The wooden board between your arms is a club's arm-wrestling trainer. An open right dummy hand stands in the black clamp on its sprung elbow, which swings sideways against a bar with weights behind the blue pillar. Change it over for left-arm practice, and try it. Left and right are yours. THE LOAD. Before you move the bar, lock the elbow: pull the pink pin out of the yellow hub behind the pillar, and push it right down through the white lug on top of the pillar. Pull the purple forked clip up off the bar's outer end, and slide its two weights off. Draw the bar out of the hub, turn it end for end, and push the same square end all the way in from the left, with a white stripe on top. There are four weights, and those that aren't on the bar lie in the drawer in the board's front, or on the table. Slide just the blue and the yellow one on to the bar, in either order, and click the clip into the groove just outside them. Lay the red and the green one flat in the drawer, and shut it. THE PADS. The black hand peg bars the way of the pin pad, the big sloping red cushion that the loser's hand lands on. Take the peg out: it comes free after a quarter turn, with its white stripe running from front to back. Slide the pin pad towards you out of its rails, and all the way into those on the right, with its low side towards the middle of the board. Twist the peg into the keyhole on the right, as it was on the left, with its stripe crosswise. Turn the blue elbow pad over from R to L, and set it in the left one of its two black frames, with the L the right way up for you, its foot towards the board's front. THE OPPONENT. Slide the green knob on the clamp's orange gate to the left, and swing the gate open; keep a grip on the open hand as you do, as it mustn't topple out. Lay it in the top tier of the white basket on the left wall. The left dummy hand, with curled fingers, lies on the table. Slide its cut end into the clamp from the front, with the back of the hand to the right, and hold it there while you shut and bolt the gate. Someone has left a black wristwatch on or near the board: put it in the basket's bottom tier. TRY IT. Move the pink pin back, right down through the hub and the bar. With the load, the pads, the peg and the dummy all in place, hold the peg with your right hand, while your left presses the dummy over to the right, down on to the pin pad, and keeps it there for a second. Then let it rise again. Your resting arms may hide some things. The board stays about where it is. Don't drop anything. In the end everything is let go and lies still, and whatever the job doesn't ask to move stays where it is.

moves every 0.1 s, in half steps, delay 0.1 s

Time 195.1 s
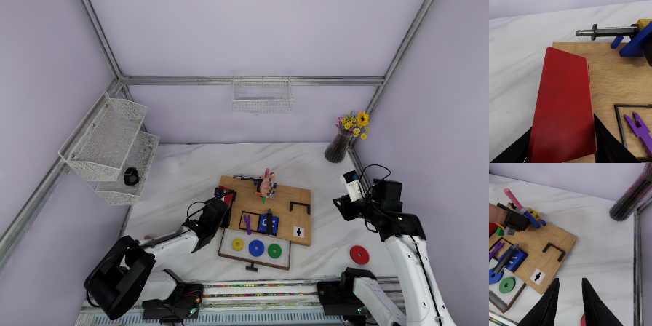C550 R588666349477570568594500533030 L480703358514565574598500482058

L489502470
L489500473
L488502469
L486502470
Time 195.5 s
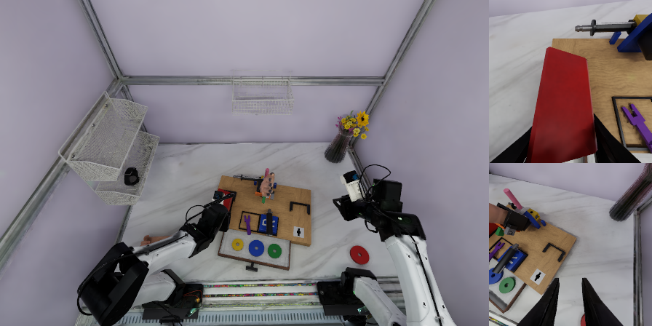C550 R588666349477570568594500533030 L480703354514566574598500482058

L487502472
L489502473
L488502479
L487502484
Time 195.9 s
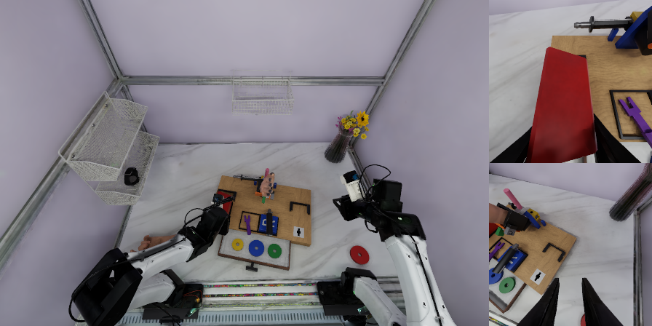C550 R588666349477570568594500533030 L480703351515566574598499481058

L488502489
L488502489
L487502490
L489500493
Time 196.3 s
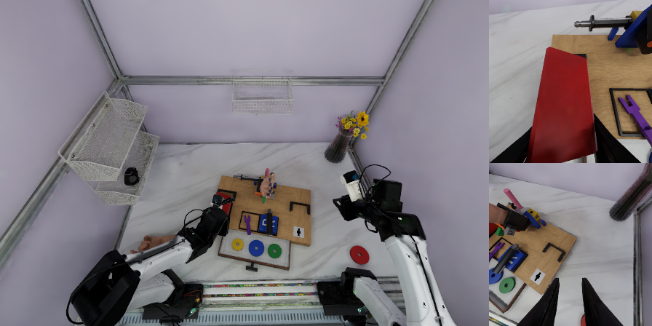C550 R588666349477570568594500533030 L479703350514566574598499482058

L493500495
hold
hold
hold
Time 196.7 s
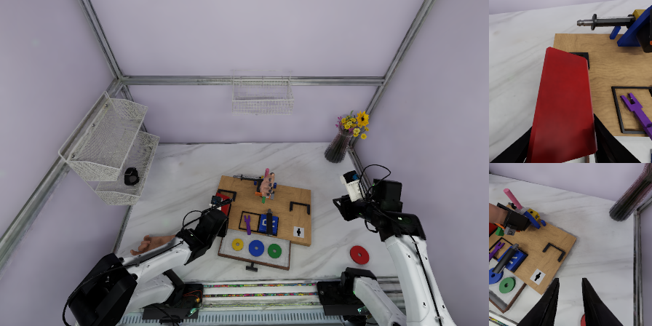C550 R588666349477570568594500533030 L478703349513566574598500482058

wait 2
R473492489503490500508 L502484496500506500490
R447486476506480501508 L504466492500510500490
R425480465506472501505 L507450489501514502490
R423482459506472501509 L515454490501522502490
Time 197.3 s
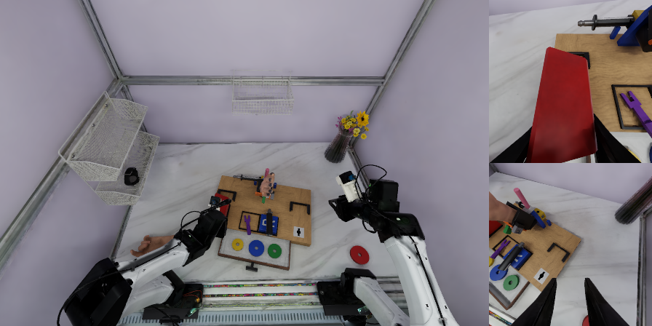C550 R583665348471569566592500540037 L477701348514566574598500482058

R425486458504474499508 L522462492501530502490
R429490463502476499500 L525472493501536502490
R430494464502478499509 L526476491501540502490
R432498467503480497509 L529474492503542500490
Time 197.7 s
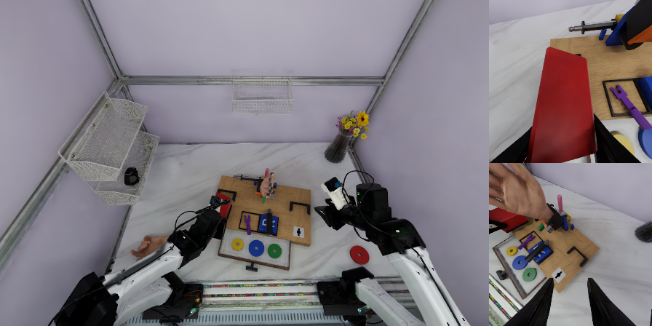C550 R568662340457566562581498558047 L478697346520566573596502472058

R432496467507480499505 L531474490503542500490
R433494472508480501508 L532474489503544500490
R434498476508482501508 L534472488503546500490
R431504479508482501505 L535468489504548499490
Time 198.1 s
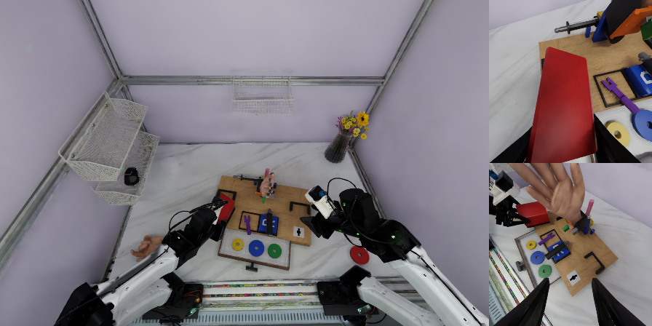C550 R556661334448566555570497571057 L479696344529566569591503459058

R427510480508480501509 L538464490506550498490
R425512481508480501509 L539458491507550497490
R424510482510480502505 L541456490508550494490
R422510481511478504507 L540454488508552494490
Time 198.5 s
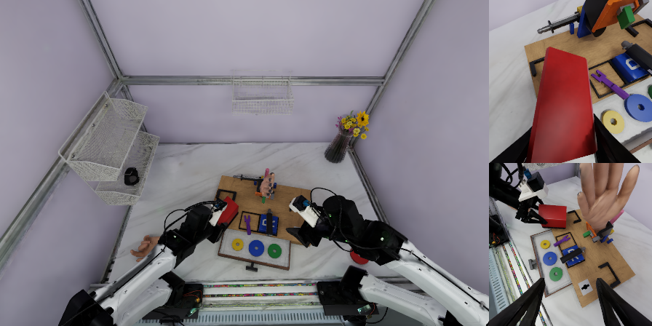C550 R544663327440565547557495582070 L481695342539568562582505443058

R421514479511478504507 L540454486509552495490
R429512483511480504500 L538454487509550495490
R426512482512480506508 L539456484508552494490
R424516482512478506507 L537458483508554494490
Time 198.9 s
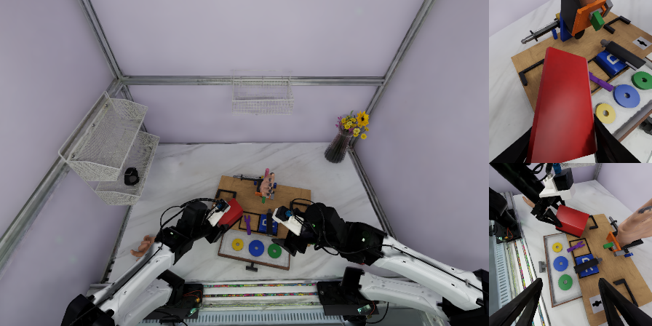C550 R530667321433565537542492590078 L483692340551568553569506428058

R429516483512478506500 L536462484506550495490
R452504492511486507500 L539460478506556495490
R474494500509494508500 L539458476506562495490
R488490504508498507500 L541454474508566494490
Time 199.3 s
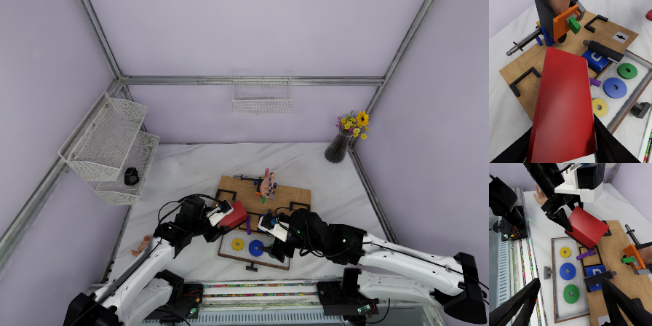C550 R521671318430564531533490594083 L486690338559569543553507415058

R494494502505500503500 L540454470507568492490
R496498501 L539456466507570492490
L538458464504570492490
L538458461504570492490
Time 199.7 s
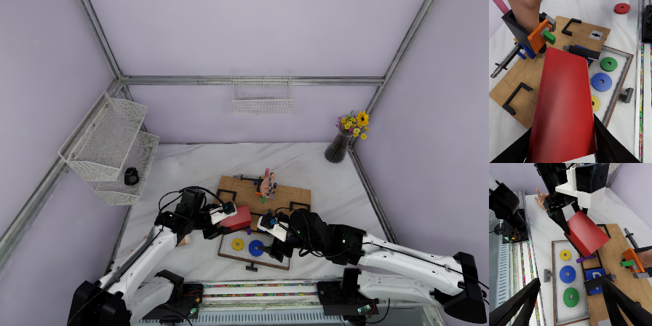C550 R520670318428562532532490594083 L489686336566570527528509405058

L537458460502570490490
L528464465501552489490
L528466465500550487490
L525468464497546487490
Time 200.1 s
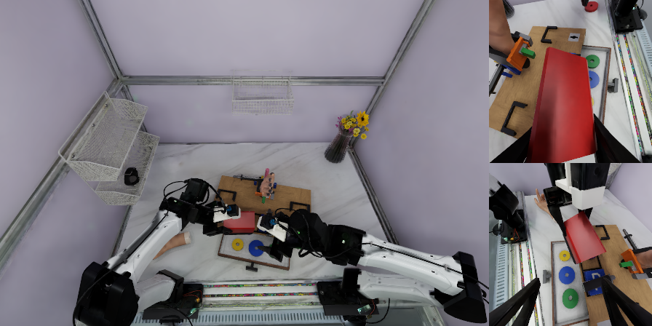C550 R519670319428562533533489594083 L492684333569572510502511401058

L529464469497546487490
L527464470496544485490
L526464466496544485490
L526466466493542485490
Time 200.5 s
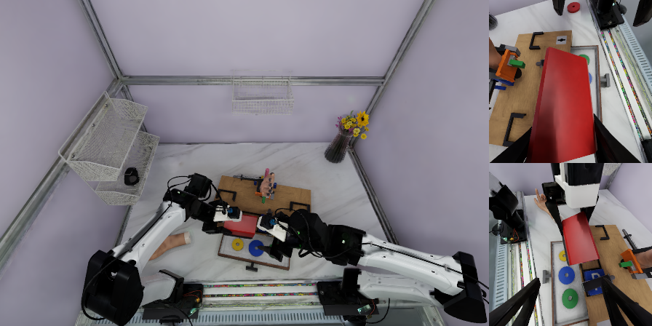C550 R519670319428562533533488594083 L493682331568573499485512402058

L525468467493538485490
L523470471492528484490
L518472475492518484490
L518474478492512484490
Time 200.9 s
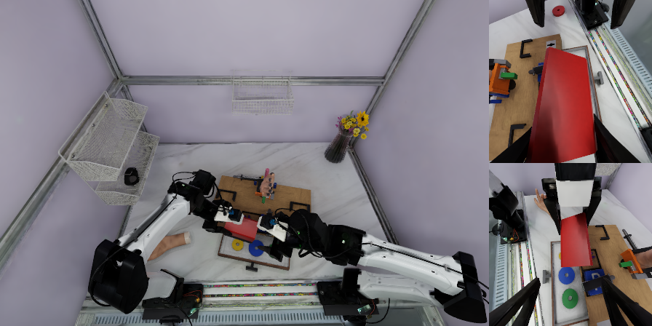C550 R519670319428562533533488594083 L494681330567574490472513405058

L519474482491510482490
L519472485491508482490
L519472485491508482490
L518476488492506484490
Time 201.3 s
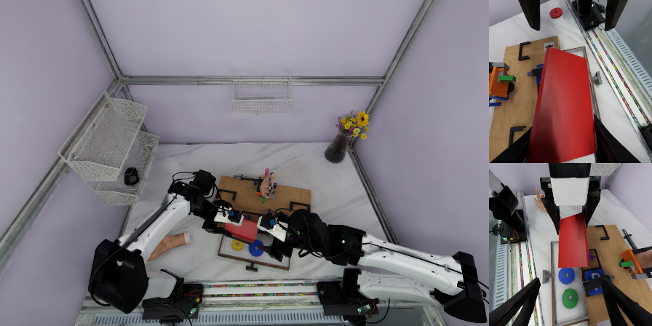C550 R519670319428562533533488594083 L495680329567573488469513406058

L515482490491504486490
L511488491494502489490
L506492495495502494490
L503494497
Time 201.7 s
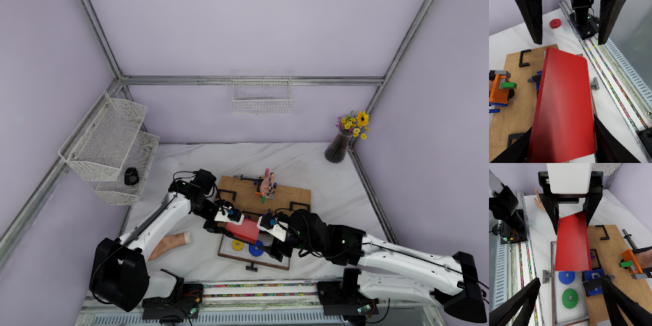C550 R519670319428562533533488594083 L496678328570569485468512406058

hold
hold
hold
hold
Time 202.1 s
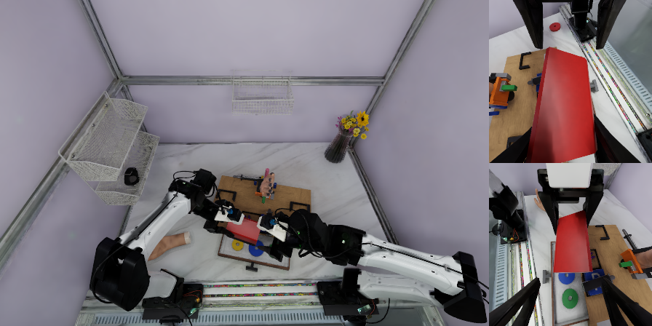C550 R519670319428562533533488594083 L497677327572568484468512406058

R485510507500500500495
R473520511500500500495
R469520512
R469516512
R470504514
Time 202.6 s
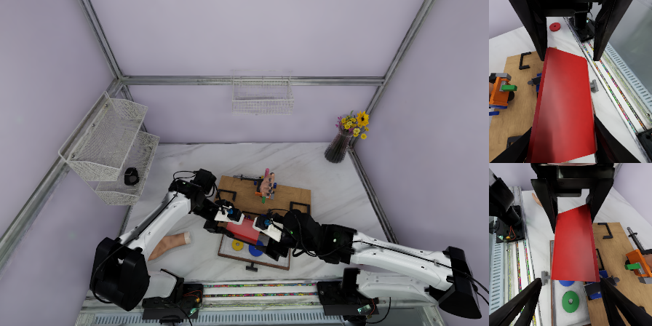C550 R517675320430564532532489594079 L497677327572568484468512406058

R473500514502500506500
R476500512
R479500512
R480498511
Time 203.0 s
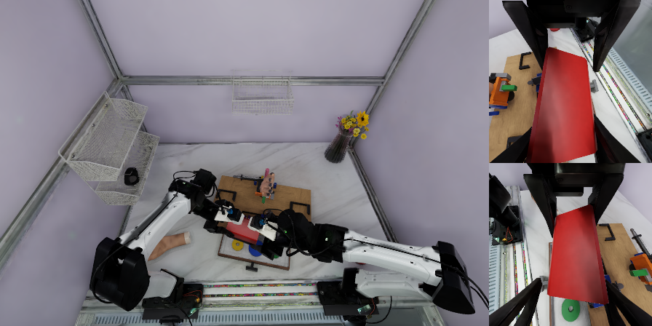C550 R513677321430564532532489594079 L497677327572568484468512406058

R480498511
R480498511
R485496510
R488494507
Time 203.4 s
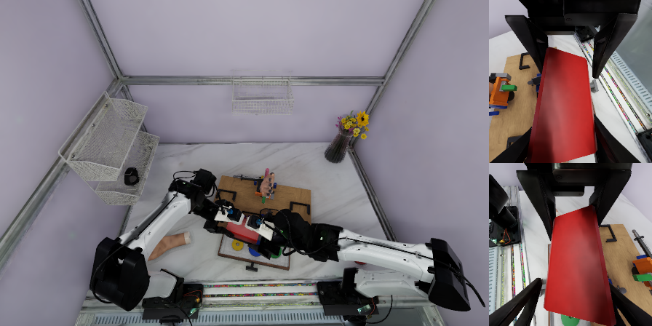C550 R511678322430564532532489594079 L497677327572568484468512406058

R492490506
R494490505
R495492504
R495492504
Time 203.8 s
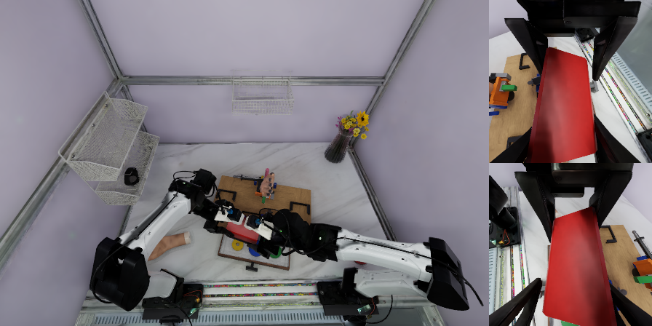C550 R511678322429563532532489594079 L497677327572568484468512406058

R495494504
R497494503
R498496504
R500496503
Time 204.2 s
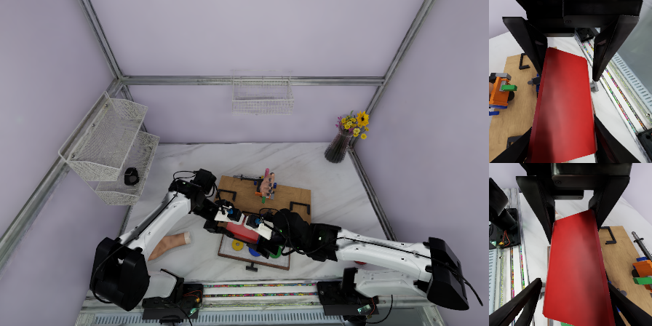C550 R510678323429562532533489594079 L497677327572568484468512406058

R498496501
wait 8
R498496501500500500460
R498496501500500500460
R500498500500500500460
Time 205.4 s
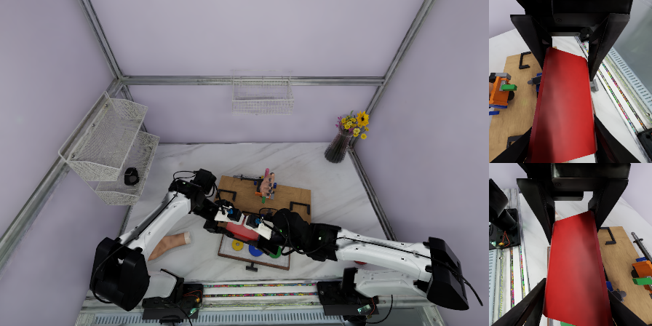C550 R510678323429562533533488594059 L497677327571568484468512406058

R499498498498500501460
R499500498498500501460
R499500498498500501460
hold
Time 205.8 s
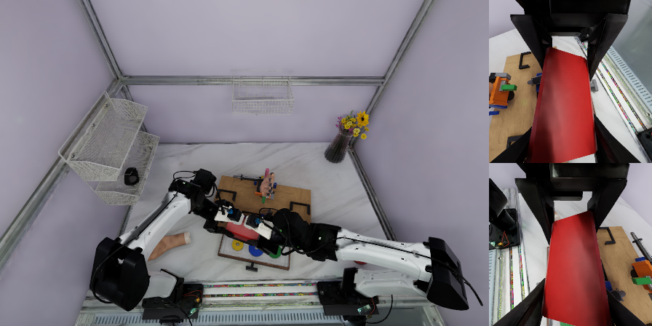C550 R510678323429562533533488594058 L497677327571568484468512406058

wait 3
L501500502502500499523
L501500502502500499523
L500500500500500500521
hold
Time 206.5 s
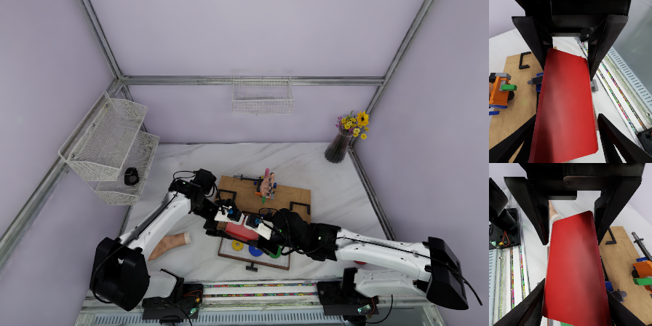C550 R510678323429562532532488594058 L497677327571568484468512406079

hold
hold
R501496502 L478480505
L458460508
L454458507
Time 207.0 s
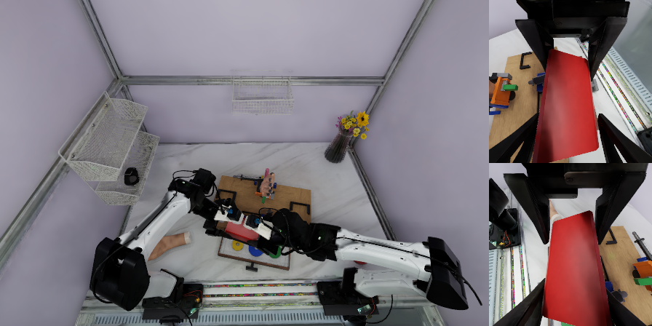C550 R510678322429563532532489594058 L496676328572568485468513406080

R531496503501512502490 L441476494493496498500
R562496504498524501490 L432494483488492494500
R575498504498528501490 L432500480487490493500
R588508506496538498490 L444506481486486489500
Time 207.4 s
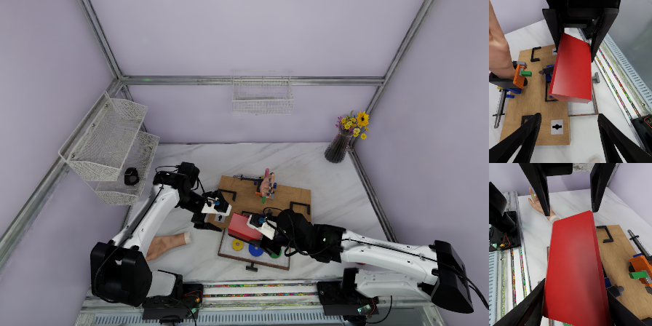C550 R514676322429560536537490592058 L485671332573568491475514404080

R593520510495546497490 L455516483482482484500
R577530509494540492490 L471516483483486485500
R580532510494542492490 L502514499483482483500
R583534513492548493490 L528514516482478478500
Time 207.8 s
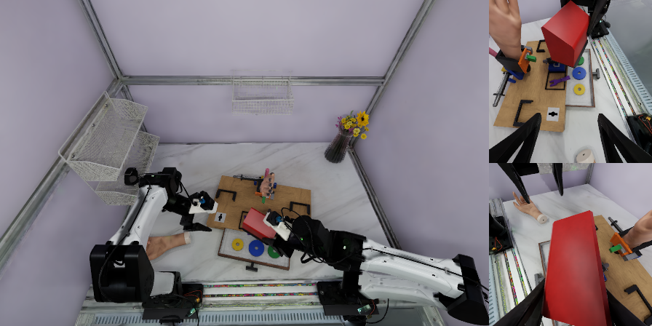C550 R525674323434559547553492584058 L477673333576564495486510401080

R591538514493554495490 L552518532480474478500
R593538512493556495490 L569514544481474480500
R574532515495546494490 L561508540486478483500
R574536515495550494490 L537504529489482486500
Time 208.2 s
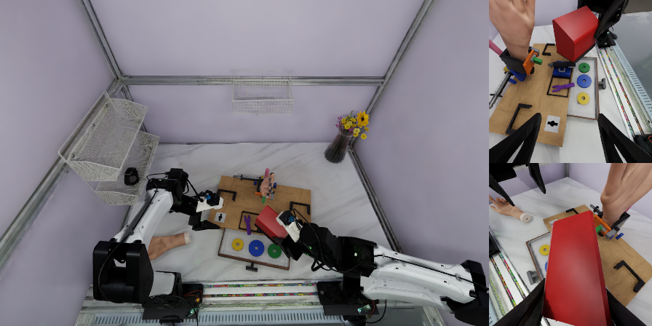C550 R535676324445560558570496571058 L484676337581558499495504400080

R577540515495554494490 L514502517491488492500
R581546514495558494490 L505502506492492493500
R584546517498562494490 L504504499493496495500
R582546518498564494490 L503504495493498495500
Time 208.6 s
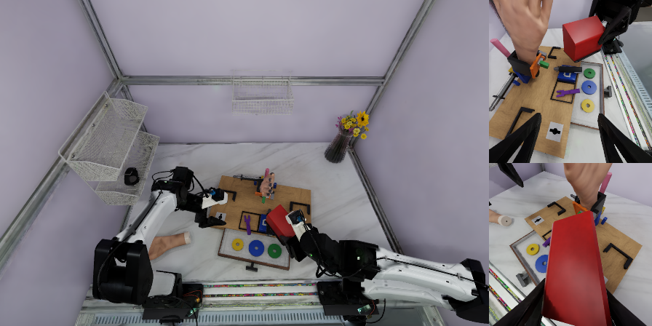C550 R543680324458563566584499554058 L487676340583556502501502400080

R579548518498566494490 L502504493493498495500
R575550519499566493490 L502506493495500497500
R571552517499566493490 L501504494
R565552517502566493490
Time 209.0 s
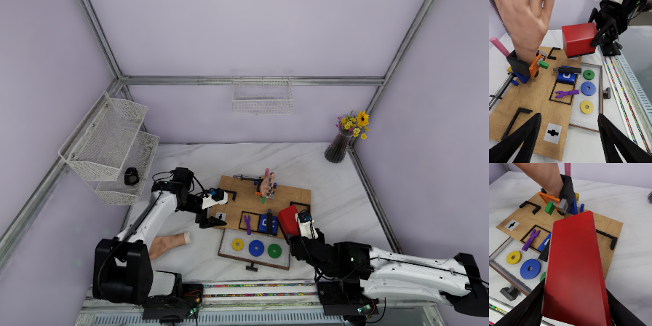C550 R550684326474565572595503531058 L488676340584554501501500400080

R559548516503564495490
R549550517503564495490
R538544518506558498490
R531526516509546498490
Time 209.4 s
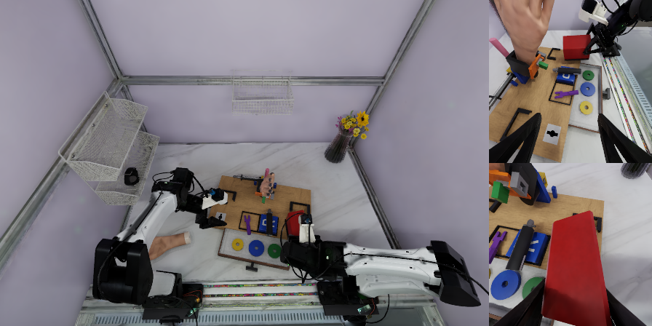C550 R555696327501570572600500499058 L488676339584554501501500400080

R526514520512530498490
R526508523513520497490
R526510525514514491490
R529512520511508486490
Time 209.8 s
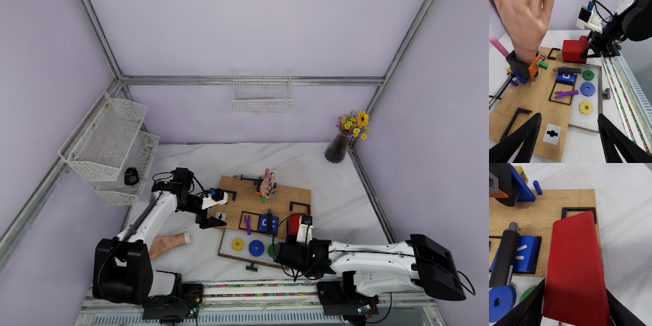C550 R555700328508571570599505484058 L488676339584554501501500400080

R534510519512506483490
R536510519508504481490
R539510517506502479490
R539510517505500478490
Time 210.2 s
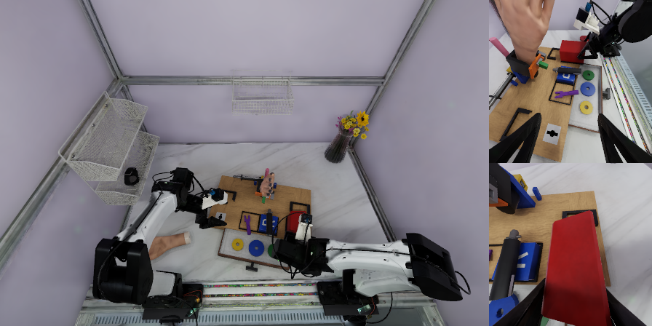C550 R554701330508569572598509481058 L488676339584554501501499400080

R538510515505498478490
R537510514504498479490
R536510507502498480490
R534508501502498480490
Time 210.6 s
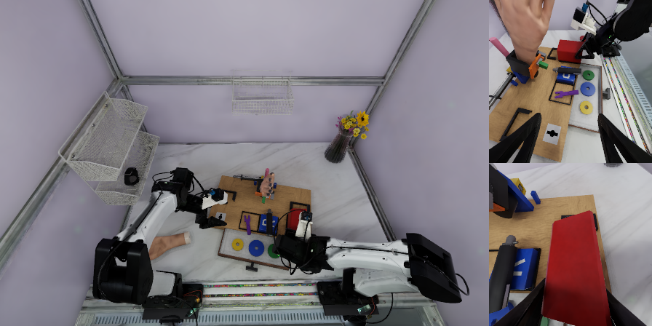C550 R555701333509568573598508481058 L488676339584554501501499400080

R532508498500500482490
R532508498500500482490
R532508498500500482490
R532508498500500482490
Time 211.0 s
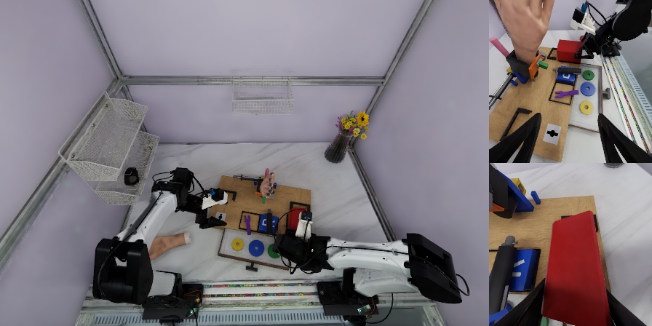C550 R555701334509567573598507481058 L488676339584554501501500400080

R527506499500502484490
R522504498501502489490
R514502499499502493490
R507500499
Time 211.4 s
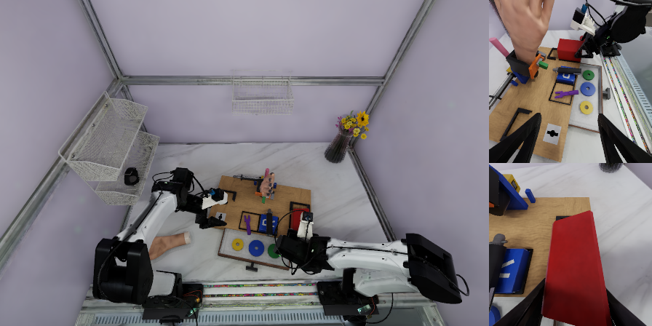C550 R558702333513567573598501481058 L488676339584554501501500400080

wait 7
R496500501
hold
R496500501
R497500503
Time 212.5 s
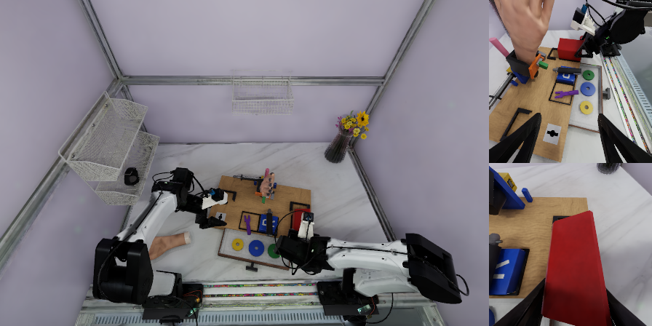C550 R559702333514566573598500481058 L488676339584554501501500400080

R498500504
R498500507
R498500507
R498500507
R498502507501498502490
R497502505
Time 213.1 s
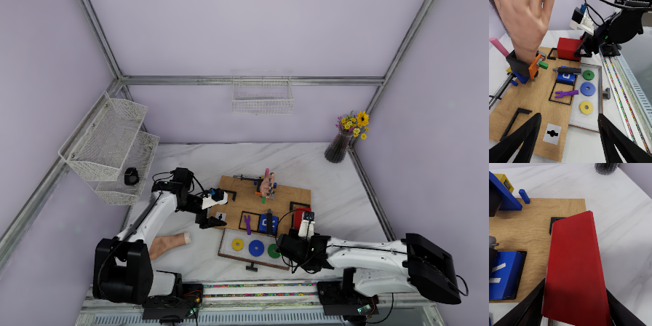C550 R560702334516566573598499479058 L488676339584554501501500400080

R497502505
R498504507
R498506507
R498506504
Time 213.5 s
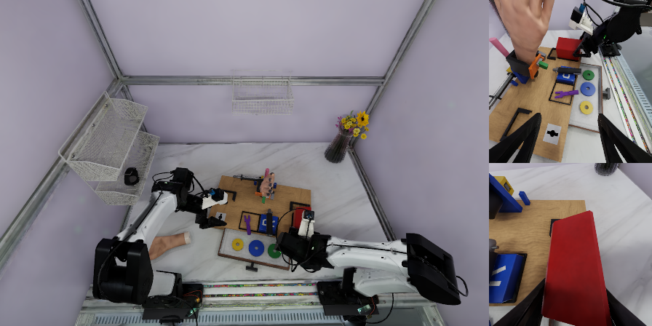C550 R560702335516566574598500479058 L488676339584554501501500400080

R498506501
R497506500
R497506500
R497506500
